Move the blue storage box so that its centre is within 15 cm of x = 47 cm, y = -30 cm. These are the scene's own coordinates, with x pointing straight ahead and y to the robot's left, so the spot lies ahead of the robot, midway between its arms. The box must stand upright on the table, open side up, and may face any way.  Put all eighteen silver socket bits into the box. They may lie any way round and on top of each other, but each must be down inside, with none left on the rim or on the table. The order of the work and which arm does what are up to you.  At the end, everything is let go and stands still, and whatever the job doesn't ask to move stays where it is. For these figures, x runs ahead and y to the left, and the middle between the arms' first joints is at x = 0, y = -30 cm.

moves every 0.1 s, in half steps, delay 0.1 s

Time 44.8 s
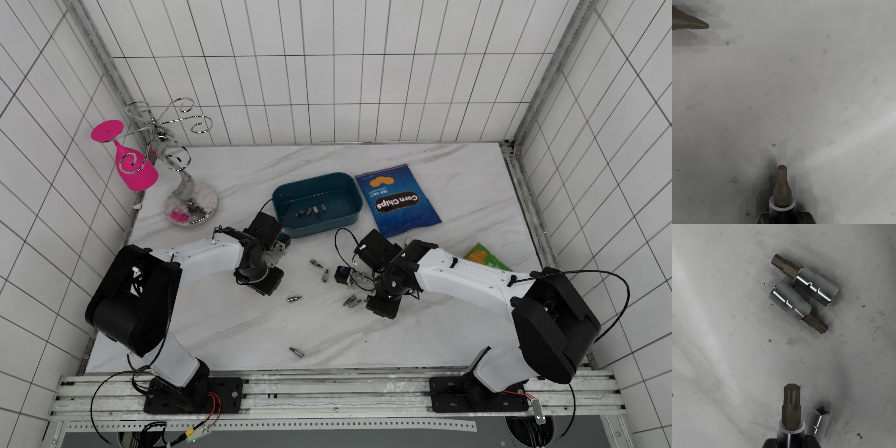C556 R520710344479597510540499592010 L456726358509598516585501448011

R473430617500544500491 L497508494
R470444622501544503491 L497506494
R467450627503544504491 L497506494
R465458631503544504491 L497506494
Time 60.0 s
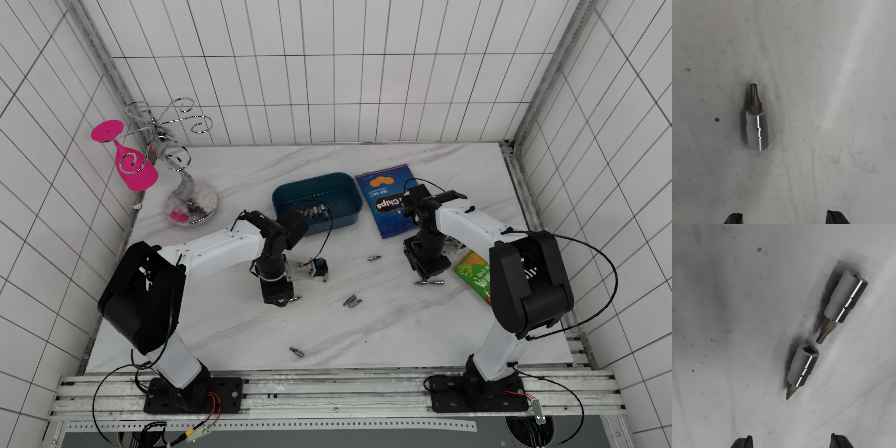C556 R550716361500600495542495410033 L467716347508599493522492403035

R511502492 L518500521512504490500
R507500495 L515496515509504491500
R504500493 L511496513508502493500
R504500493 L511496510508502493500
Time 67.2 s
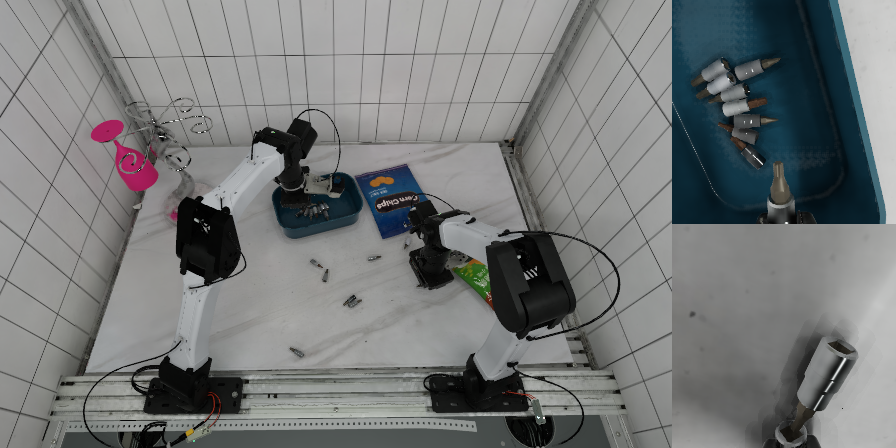C556 R553726359500600499536499407010 L479704409516598515495516401011

R497504505 L484598557503520520490
R497504505 L482588526502516517490
R497504505 L488568523507512513491
R497504505 L491536522509508509514
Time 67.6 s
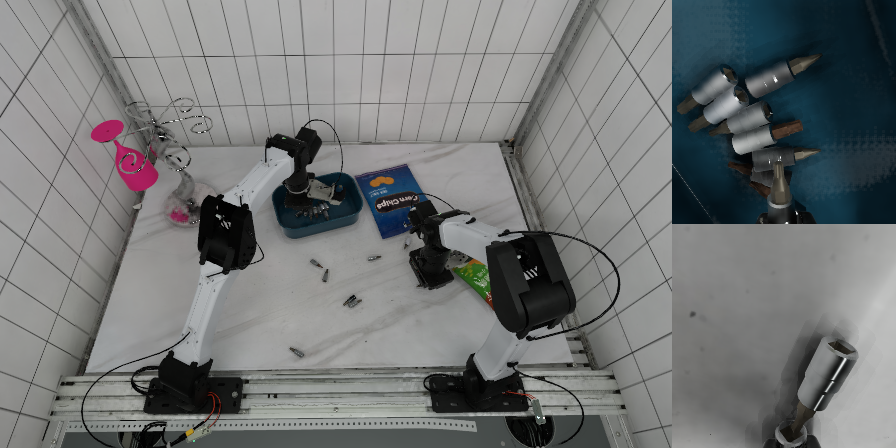C556 R553726359500600499536499407010 L478719413511599512485513402011

R497504505 L491512522508504506515
R494474511504494502491 L492470516509502505522
R492444516509488505491 L493438510509502505510
R479402523512470507491 L489406474505506507505
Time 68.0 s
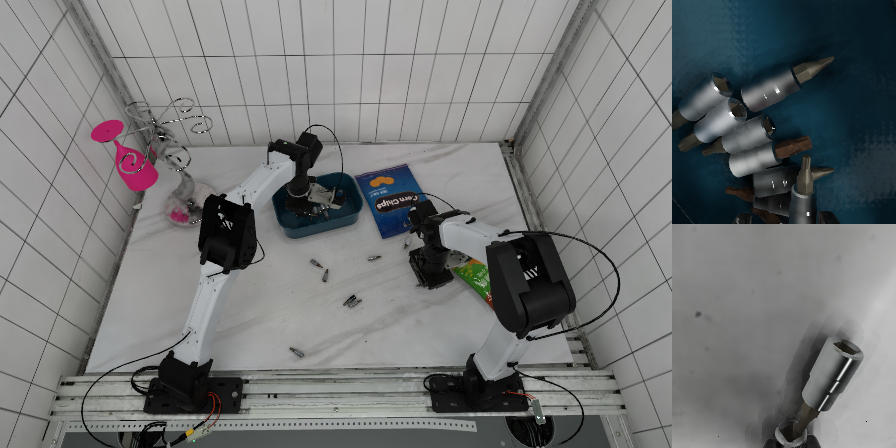C556 R553725361499600501537501407010 L479719415512598514483516403033

R470366518514452507491 L485390438501510512500
R449354528514436507491 L479388394496514516500
R430360533512428504491 L484376372500516513500
R409392545509422500491 L487386357501518512500
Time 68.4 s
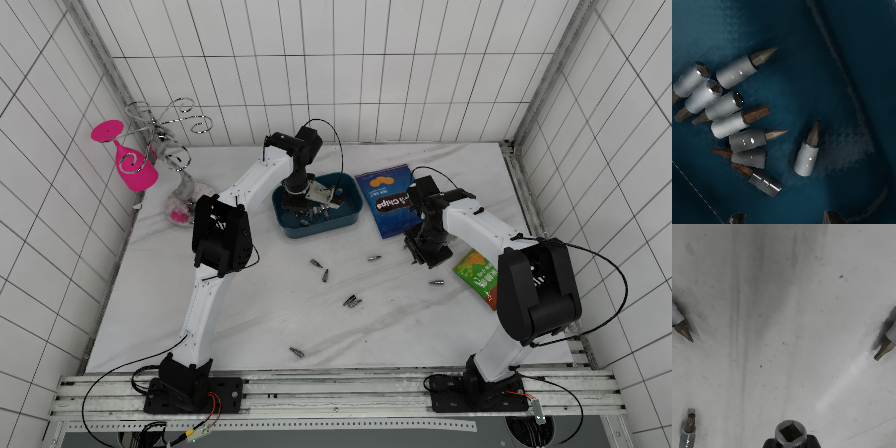C556 R545705371493599514557515419010 L478708403509599510477511403033

R398422552506422497491 L485404357503516511500
R391458560507422495491 L482432355501516512500
R388472570512424495491 L480450354500514513500
R386484580518424496491 L482462357501512512500
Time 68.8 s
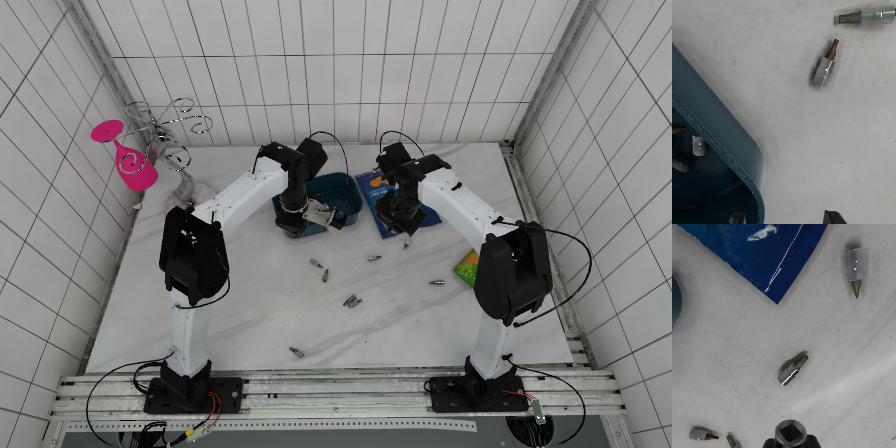C556 R527697385488598519582520447010 L477698378506600505466507406033

R382492587521424495491 L482468357502512510500
R382508587524424492491 L484478358503510508500
R383520590527424492491 L485484361503510508500
R386536587530424491491 L488498365503508506500
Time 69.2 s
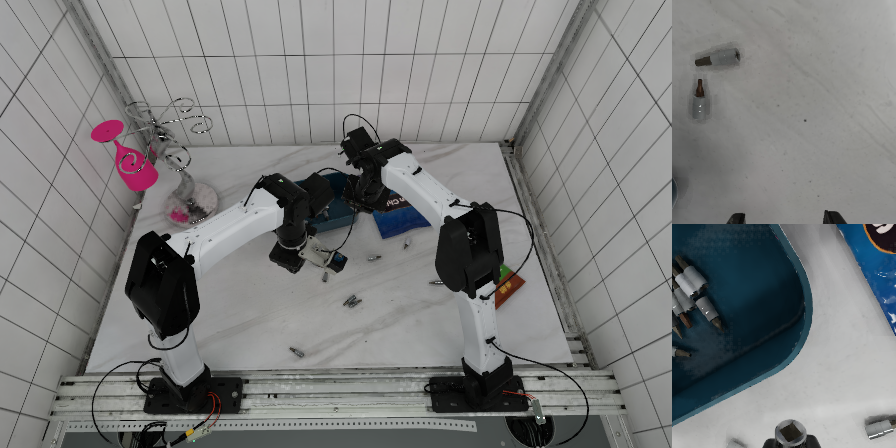C556 R508700400483596524596522481010 L476697352502600501456501410033

R388544592532424490491 L487508366503508506500
R403558585535428489491 L487526371502506505500
R414566577536432487491 L489538379502506505500
R446564551527446487491 L492562403500502504500
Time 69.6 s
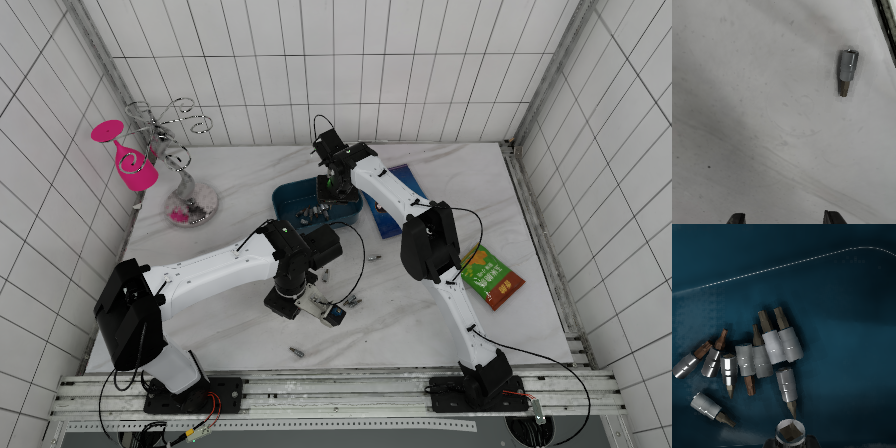C556 R493714414478593530597517516010 L475703328497600497447496415033

R465550540523460492491 L495578423500502504500
R481516524515474497515 L505568460
R484488517513484500515 L515550488505494496500
R492450503510484498524 L521524507505494494500
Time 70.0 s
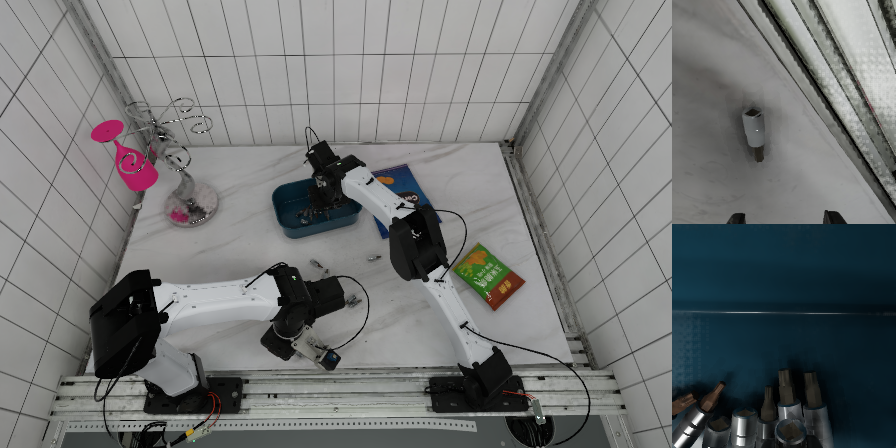C556 R489721418476591533594513532023 L473715317493600495445492417033

R497416494511482497512 L516510508505494496500
R519400465506466485506 L508500506
R541396436500452475500 L503496504
R565392403495436466500 L498494504
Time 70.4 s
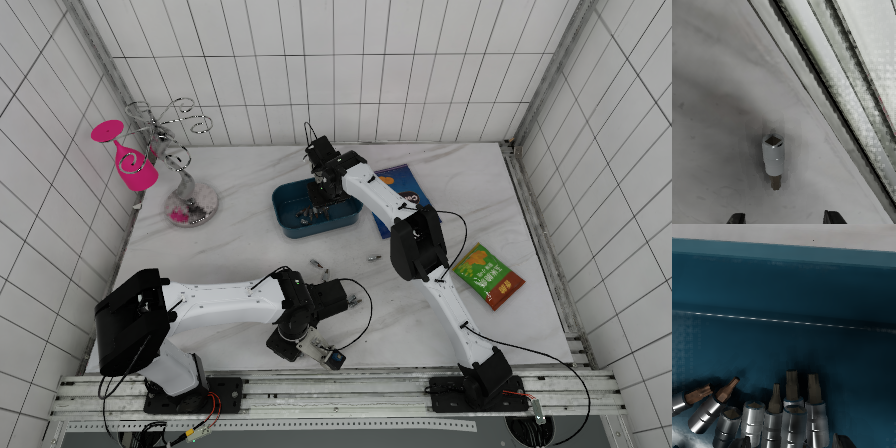C556 R491717416478592531590507542035 L475717318495600496446494416033

R576380386496426464500 L496494503
R582382378495418466500 L495494502
R585392377496416469500 L495494502
R590416376493414469500 L495494502
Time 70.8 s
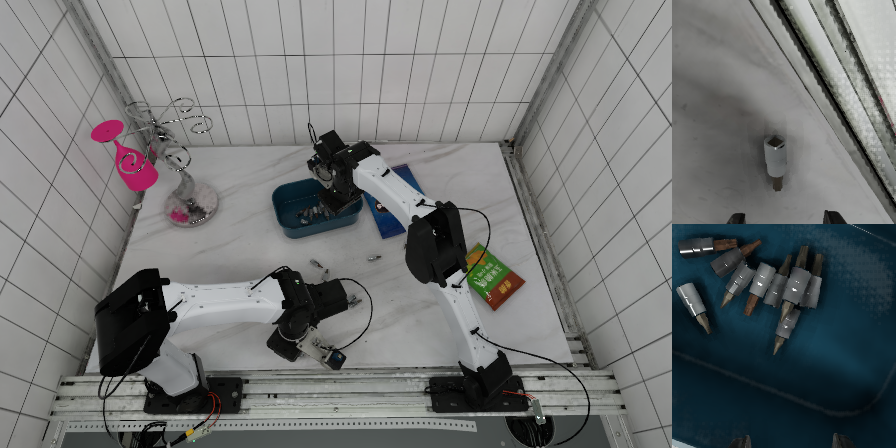C556 R502703400485596522571495571035 L475717318496600496446495416033

R597432372489412469500 L495494502
R600446374488412471500 L495494502
R602452375486412475500 L495496502
R588504402483410477500 L496496503
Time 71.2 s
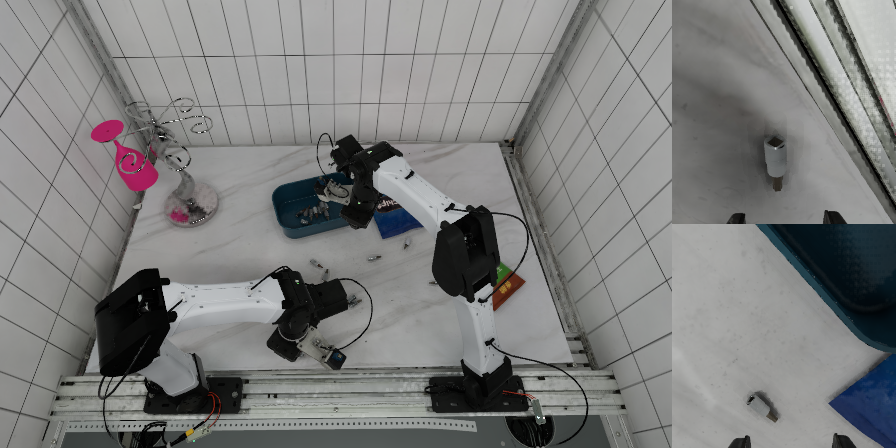C556 R517698382493599511537492593035 L475717318496600496447495415033

R572554432477410479500 L496496503
R535586476480414483500 L496496503
R503598506481418488500 L496496503
R489580512488434493500 L496496503
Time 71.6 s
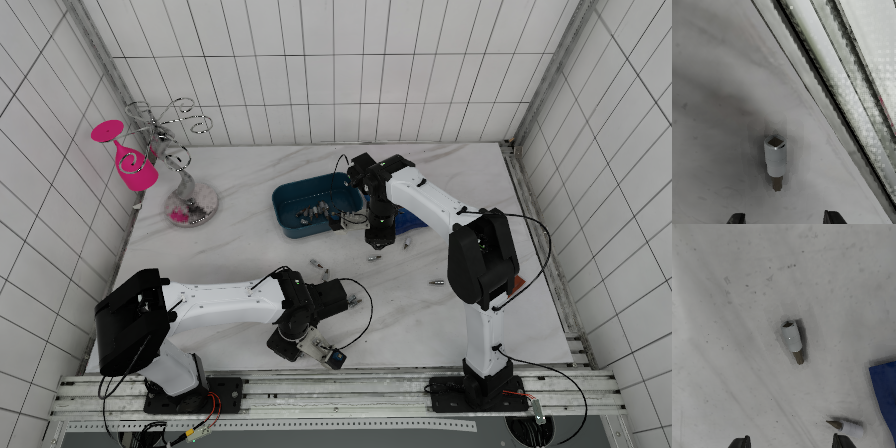C556 R525708377501600499498501600035 L475717318495600496447494415033

R495560502488450496500 L496496503
R498518495496468500500 L498496504
R499496488496480503500 L501496503
R502494483496488500500 L501496503
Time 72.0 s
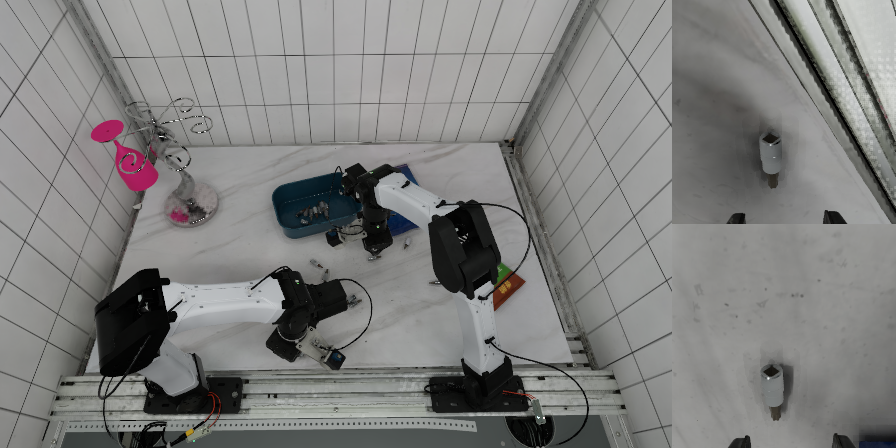C556 R524717379503600498480503598035 L474717318494600496447494415033

R503492481494492499500 L503496504
R504492480494494499500 L504496502
R506492480494494499500 L504496502
R504492480493494501500 L505496503
